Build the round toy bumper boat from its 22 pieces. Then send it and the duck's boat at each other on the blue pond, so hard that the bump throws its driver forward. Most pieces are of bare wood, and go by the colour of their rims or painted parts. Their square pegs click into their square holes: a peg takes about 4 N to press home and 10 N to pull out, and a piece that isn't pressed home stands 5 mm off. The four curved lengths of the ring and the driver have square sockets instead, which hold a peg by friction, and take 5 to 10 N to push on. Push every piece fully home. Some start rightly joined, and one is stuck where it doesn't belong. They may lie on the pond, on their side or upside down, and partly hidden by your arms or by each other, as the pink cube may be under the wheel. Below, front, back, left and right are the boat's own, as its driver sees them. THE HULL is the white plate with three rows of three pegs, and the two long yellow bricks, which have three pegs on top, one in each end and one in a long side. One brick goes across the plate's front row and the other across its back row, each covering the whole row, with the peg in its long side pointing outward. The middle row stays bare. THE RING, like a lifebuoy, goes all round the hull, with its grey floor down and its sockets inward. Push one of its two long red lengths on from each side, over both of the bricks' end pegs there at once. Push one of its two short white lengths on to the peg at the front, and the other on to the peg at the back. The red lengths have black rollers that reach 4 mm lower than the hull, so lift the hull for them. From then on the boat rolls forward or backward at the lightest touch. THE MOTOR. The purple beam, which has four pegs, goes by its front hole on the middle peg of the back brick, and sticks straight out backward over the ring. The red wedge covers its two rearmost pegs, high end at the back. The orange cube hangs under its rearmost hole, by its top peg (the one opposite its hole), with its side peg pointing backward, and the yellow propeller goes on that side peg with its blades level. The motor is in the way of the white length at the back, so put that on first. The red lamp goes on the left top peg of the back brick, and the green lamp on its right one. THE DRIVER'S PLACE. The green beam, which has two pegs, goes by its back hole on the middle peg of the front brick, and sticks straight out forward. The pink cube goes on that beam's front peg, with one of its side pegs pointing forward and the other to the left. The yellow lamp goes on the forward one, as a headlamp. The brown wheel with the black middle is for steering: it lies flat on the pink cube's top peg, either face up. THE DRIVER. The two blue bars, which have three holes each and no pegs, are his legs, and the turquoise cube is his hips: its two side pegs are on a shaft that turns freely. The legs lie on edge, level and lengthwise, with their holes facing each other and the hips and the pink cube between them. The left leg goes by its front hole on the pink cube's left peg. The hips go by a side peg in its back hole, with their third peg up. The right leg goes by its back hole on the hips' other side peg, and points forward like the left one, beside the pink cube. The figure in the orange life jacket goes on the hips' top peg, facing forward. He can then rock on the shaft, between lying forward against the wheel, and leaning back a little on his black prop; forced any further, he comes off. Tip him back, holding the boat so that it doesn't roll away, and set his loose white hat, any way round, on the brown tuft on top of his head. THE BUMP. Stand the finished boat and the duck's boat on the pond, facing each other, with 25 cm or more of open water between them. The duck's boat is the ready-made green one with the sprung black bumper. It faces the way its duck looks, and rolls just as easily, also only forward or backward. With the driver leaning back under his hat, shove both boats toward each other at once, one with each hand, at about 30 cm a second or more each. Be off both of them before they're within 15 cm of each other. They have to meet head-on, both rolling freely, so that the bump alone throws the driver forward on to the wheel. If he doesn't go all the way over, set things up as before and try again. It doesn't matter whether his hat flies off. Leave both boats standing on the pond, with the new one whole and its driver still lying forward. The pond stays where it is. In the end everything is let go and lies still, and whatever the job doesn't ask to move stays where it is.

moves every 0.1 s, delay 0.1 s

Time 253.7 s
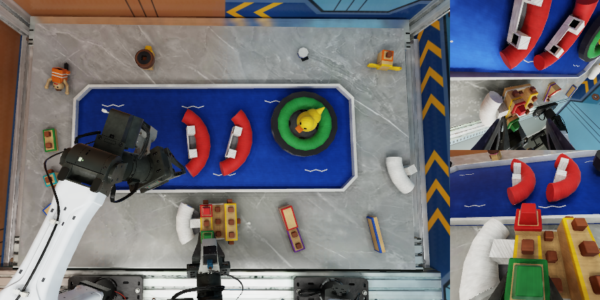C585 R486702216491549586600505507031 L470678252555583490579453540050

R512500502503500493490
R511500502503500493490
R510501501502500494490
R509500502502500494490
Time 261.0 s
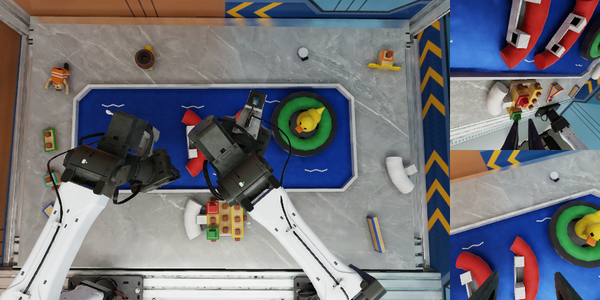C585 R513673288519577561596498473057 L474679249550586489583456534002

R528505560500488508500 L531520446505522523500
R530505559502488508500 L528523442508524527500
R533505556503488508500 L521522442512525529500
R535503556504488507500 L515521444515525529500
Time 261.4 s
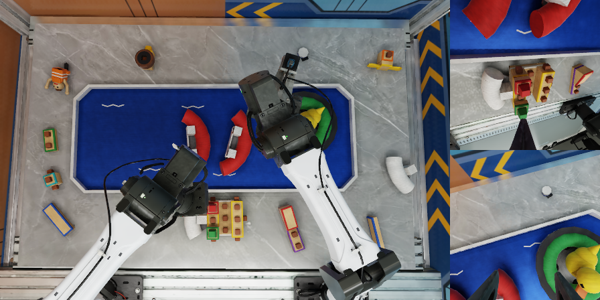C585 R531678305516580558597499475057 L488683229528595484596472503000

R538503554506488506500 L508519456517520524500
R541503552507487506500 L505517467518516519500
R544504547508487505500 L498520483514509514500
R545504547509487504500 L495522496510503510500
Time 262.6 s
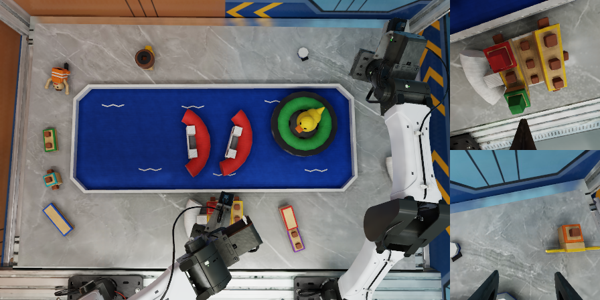C585 R596697331512577563599498483057 L492691214504600498597495475000

R544510520512488499500 L496507502501499503500
R536504520513488498500 L496507502501499503500
R517500523512489499500 L496507502501499503500
R504496525511490500500 L496506501501499503500
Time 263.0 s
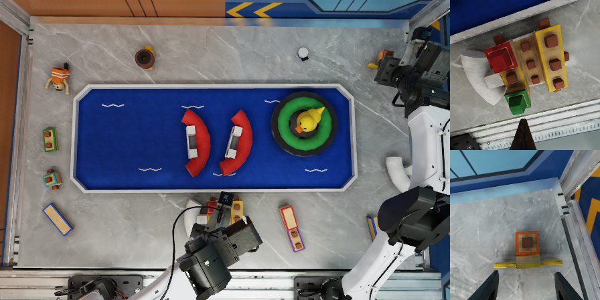C585 R614705331513576564599496484057 L492691214504600498597496474000

R491490524510491501500 L497505501
R484486520509491502500 L498504500
R484485517509492502500 L498504500
R484485516509493502500 L499504500
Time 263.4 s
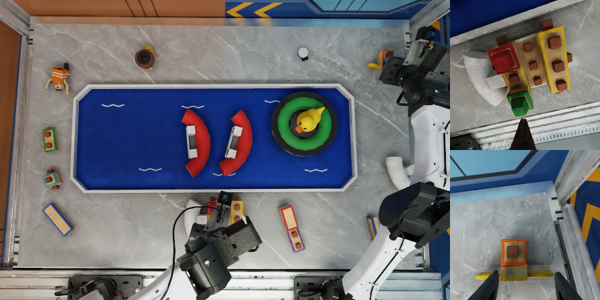C585 R615706333513575565599496486057 L491691214503600499597497475000

R485486516508493502500 L499504499
R486486515508493502500 L499504499
R487486514508493502500 L499504499
R487487514508493502500 L499504499
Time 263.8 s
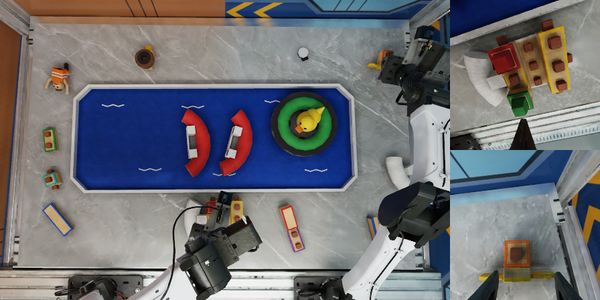C585 R615706333512574566599495487057 L491691214503600499597497475000

R487487514508493502500 L499504499
R488487514508493502500 L499504499
R488487514508493502500 L499504499
R488487514508493502500 L500503500
R487487514508493503500 L500503500
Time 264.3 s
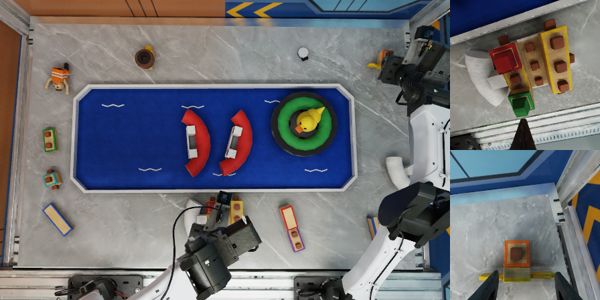C585 R615706333512574566599495487057 L491692214502600499597498476000

R487487514508493503500 L500502500
R488488513507494502500
R490489511506495502500
R490489511506495502500
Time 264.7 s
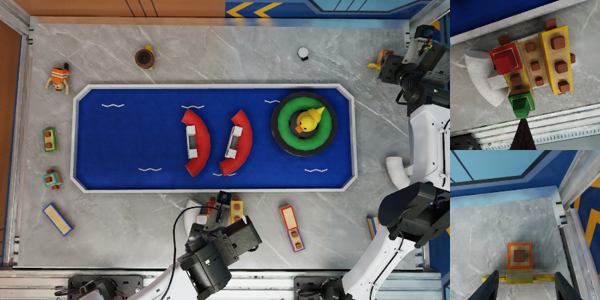C585 R614705334511573567599496488057 L491692214502600499597498476000

R490489511506495502500
R490489511506495502500
R491489511506495502500
R491489511506495501500
R492491509505496501500
R493493508504497501500
R493494507504497501500
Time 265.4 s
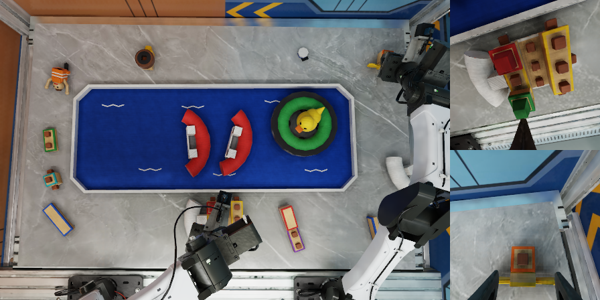C585 R613704335509572569599497490057 L491692214502600499597498476000

R494494507504497501500
R494495506504497501500
R494495506504497501500
R494495505503497501500
R494496505503497501500
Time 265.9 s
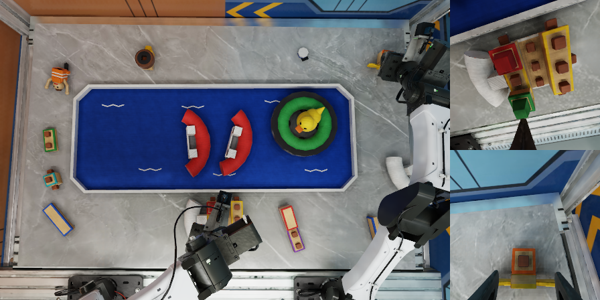C585 R613703336510571570599497490057 L491692214502600499597498476000

R494497504503497502500
R494496504503497502500
R494497504503497501500 L499502500499500499500
R494497504502497501500 L497505500499500498500
R494497504502497501500 L498505499
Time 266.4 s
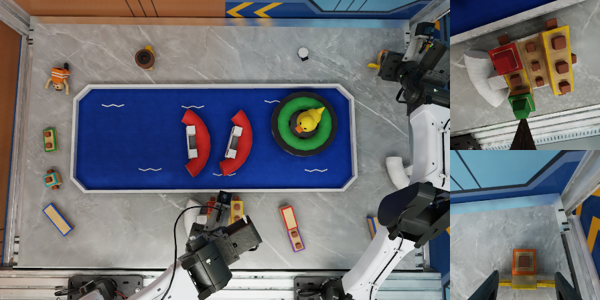C585 R613703336509571570599497490057 L491693214501600499597498476000

R494497504502497501500 L499502499499500499500
R494497504502498501500 L502496500
R494497504502498501500 L502495500
R495497503502498501500 L503495500
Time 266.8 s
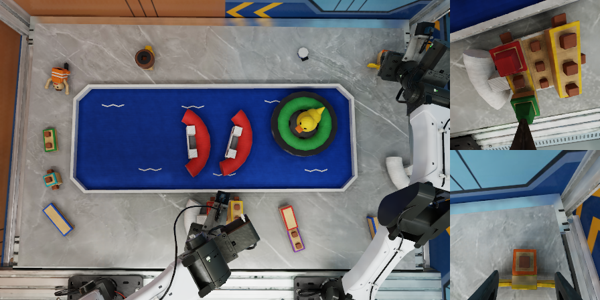C585 R613703336509571570599497490057 L490695214500600498597499476000

R496497503502498501500 L502495500
R497497503502498501500 L502495500
R497497503502498501500 L502495500
R497497503 L502495500
R497497503 L503495500
R497497503 L503495500
R498497503 L502495500
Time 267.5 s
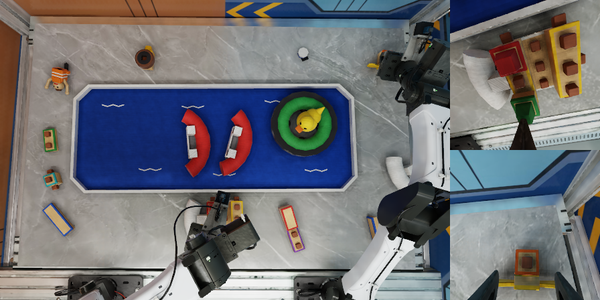C585 R612703336508571570600498491057 L490695214500600498597499476000

R499498502 L502496500
R499498502 L502496500
R500499501 L503495500
L502496500
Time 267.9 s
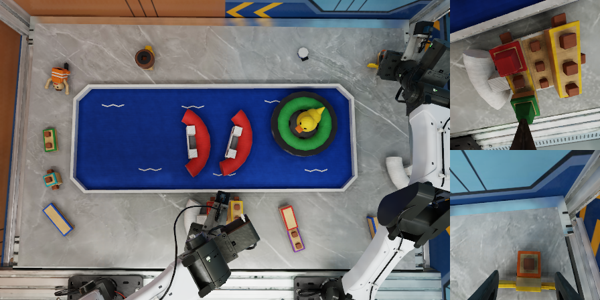C585 R612703337507570571600498492057 L490695214500600498597499476000

L502496500
L503495500
L503495500
L502496500
L502496500
L502496500
L502495500
L502495500
L502496500
L502496500
L502496500
L502499499
L502502499
L501505499500500499500
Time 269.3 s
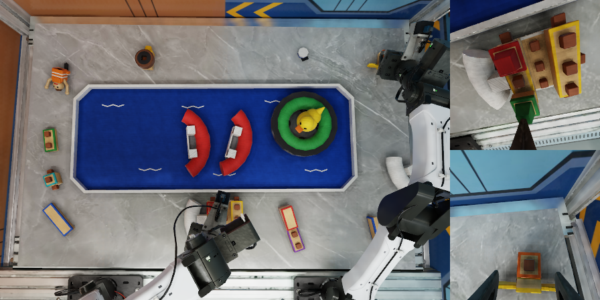C585 R612703337507570571600498492057 L490695214501600498597499476000

L500507498
L499508498499500501500
L498509497
L496512497498500503500
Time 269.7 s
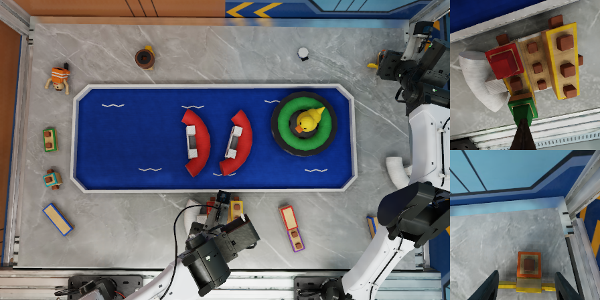C585 R612703337507570571600498492057 L491695214502600498597498476000

L495514496498500503500
L494515496498500504500
L493517495497500505500
L492518495497500506500
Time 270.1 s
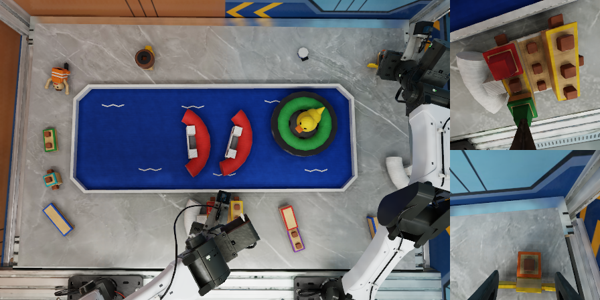C585 R612703337507570571600498492057 L491696214502600498597497476000

L491520494496500507500
L489522493496500508500
L488523493496500508500
L487525492495500509500
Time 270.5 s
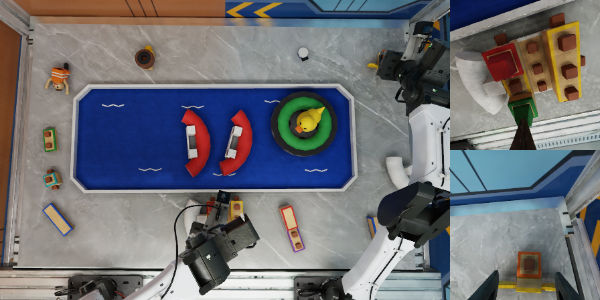C585 R612703337507570571600498492057 L491697214502600498597498476000

L500500500500500500500
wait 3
R499505503499501500500
R499510504
R499513506498501501500
R499514506
R498514506
R496514504
R495513505
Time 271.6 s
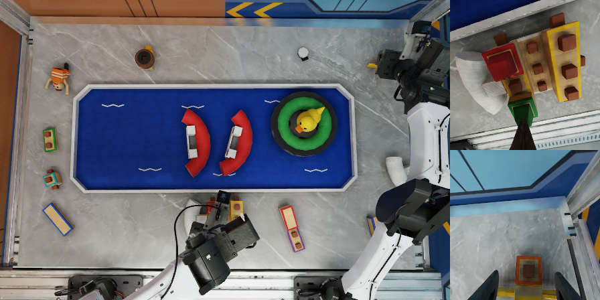C585 R612706338507570571600498492057 L491697214502600498597498476000

R495512505
R496509504
R497505503499500501500
R499503502
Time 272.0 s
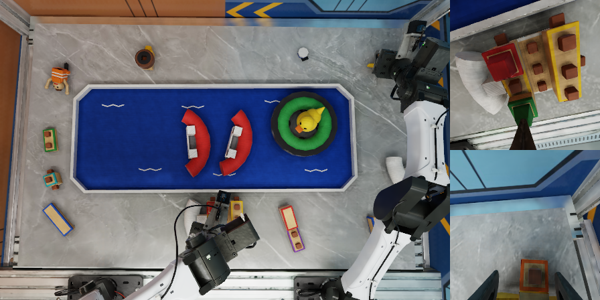C585 R611707339506570571600498493057 L491697214502600498597498476000

R499503502
R499504501
R499504501
R499506501
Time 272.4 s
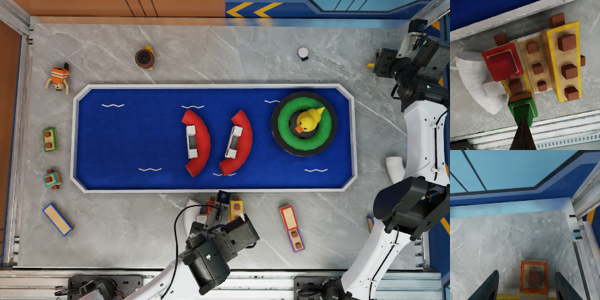C585 R611706340506570571600498493057 L491697214502600498597498476000

R499506501
R499506501
R499507500
R499508500
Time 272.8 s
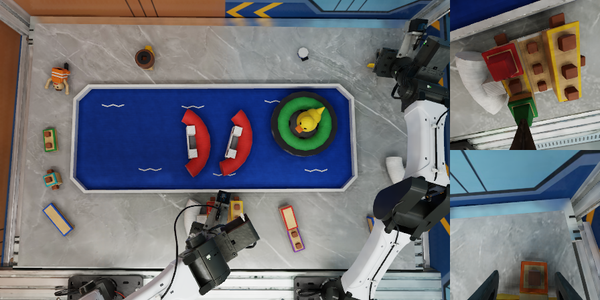C585 R611706340506570572600498493057 L491697214502600498597498476000

R499507500
R499506500
R499505500
R499504500
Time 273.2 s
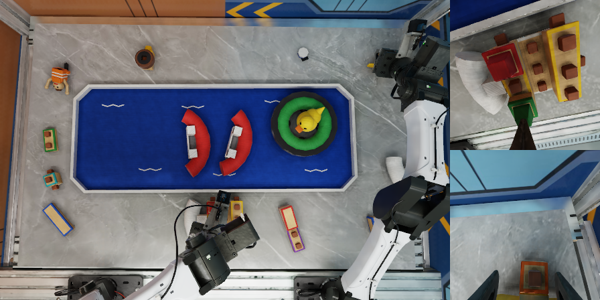C585 R611707340506570571600498493057 L491697214502600498597498476000

R499504500
R499504500
R499504500
R499504500
R499503500
R499502500
hold
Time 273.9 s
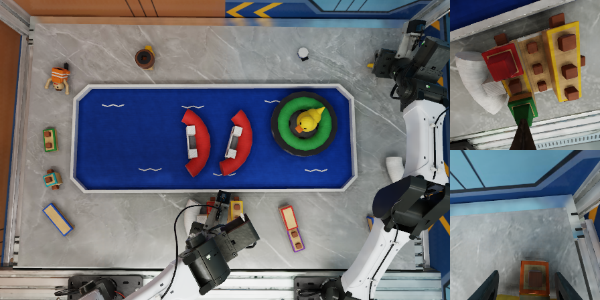C585 R611708340506571570600499493057 L491697214502600498597498476000

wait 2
R503499500501502500500
R505498499
R508498499501503499500
R507498499501503499500
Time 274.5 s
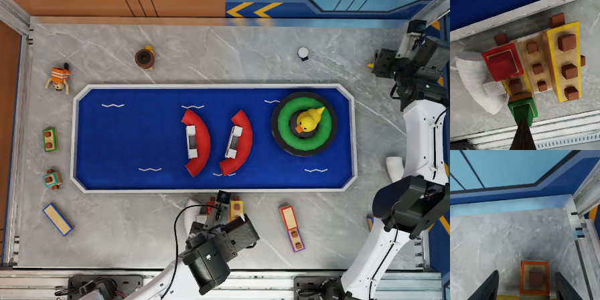C585 R611708340506571571600499492057 L491697214502600498597498476000

R506498499
R503500499500501499500
R501501500
R500501500500500499500
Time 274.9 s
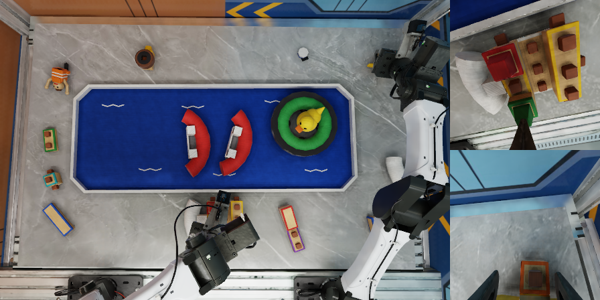C585 R611708340506571571600500492057 L491697214502600498597498476000

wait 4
R505506501499501498500
R509510502
R510510502
R511509503499502498500
R511506504500502498500
R511501505500502497500
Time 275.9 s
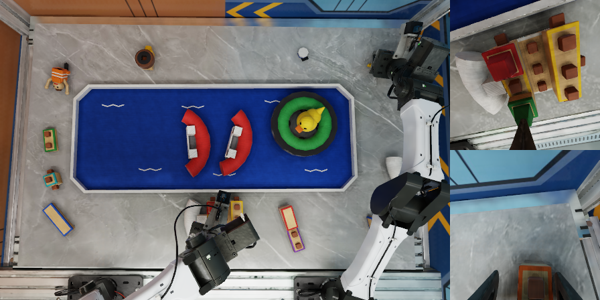C585 R611712341506571570600500492057 L491697214502600498597498476000

R510502503500502498500
R510504502
R507502501
R503500501
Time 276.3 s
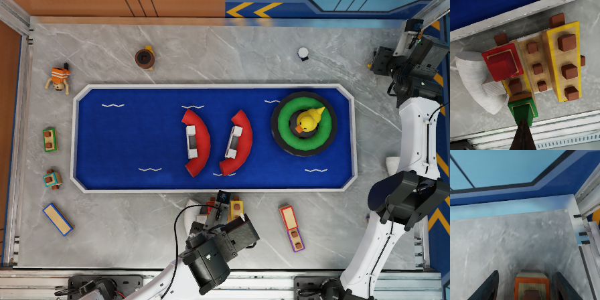C585 R612712343507570571600499491057 L491697214502600498597498476000

R500498500500500499500
R502497499
R503498498
R503497499
